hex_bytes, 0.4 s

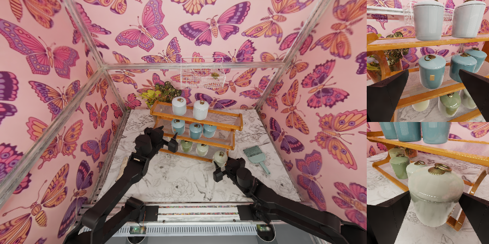R 204 690 282, -40 36 84, 91 1 42, 71. L -81 542 383, 49 16 86, 87 0 -50, 86. Camera 800, -1 77 63, 100 1 0

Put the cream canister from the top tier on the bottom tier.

7A287D8F07637F782B53F800800800800800800000
